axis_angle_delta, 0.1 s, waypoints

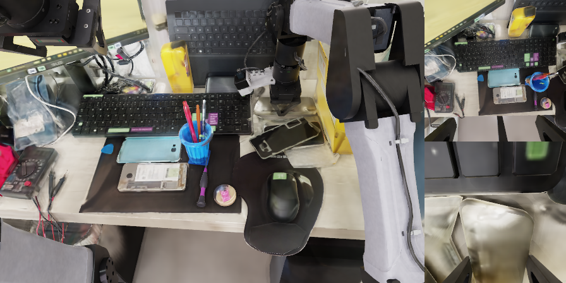R 478 -94 19, 9 0 -100, 100 3 9, 59. L 278 252 303, 47 -1 -88, 0 -100 2, 92. Camera -80 1 530, 64 10 -77, 9 -99 -5

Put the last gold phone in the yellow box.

right position: 0.3 2.1 7.5; rotation: 0.23 -0.92 0.31 7.4; gripper: 4.9
left position: 0.0 0.0 0.0; gripper: 9.2
